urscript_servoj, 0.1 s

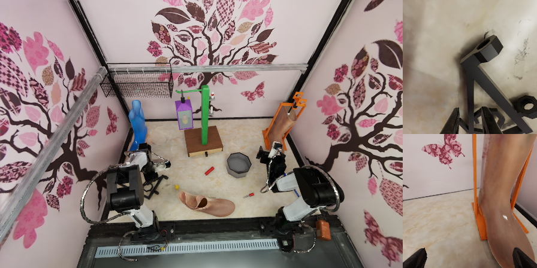R joints 3 91 15 65 17 6, 375 -334 129, 95 -25 -19, -26 -96 -4, 91. L joints 9 95 54 -49 2 74, 265 340 41, 0 -2 -100, -90 -43 1, 26. Camera -137 84 911, 64 -3 -77, -4 -100 0
servoj([0.0518, 1.5956, 0.2624, 1.1319, 0.3015, 0.1102]) # right
rq_move(0) # right
servoj([0.1491, 1.6566, 0.9494, -0.8594, 0.0328, 1.2881]) # left
rq_move(181) # left

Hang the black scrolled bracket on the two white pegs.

servoj([0.1495, 1.6933, 0.9066, -0.7728, 0.0363, 1.2877]) # left
rq_move(179) # left
